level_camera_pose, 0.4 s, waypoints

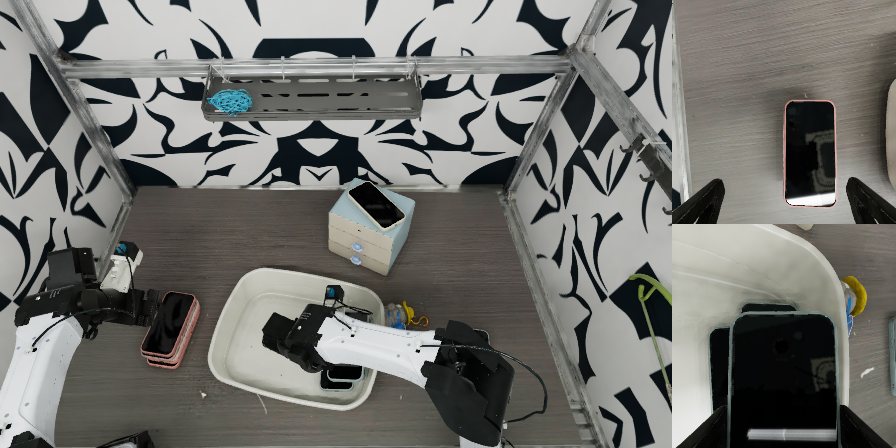R 26 805 324, 33 84 44, 94 -30 -13, 74. L -405 743 387, 3 86 51, 99 5 -14, 90. Camera 910, 0 78 62, 100 0 0
R506701331533584544594470487074 L399686347503586551599505486090

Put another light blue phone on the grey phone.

R519691332524585547597479488034 L399688344505588546599503484090
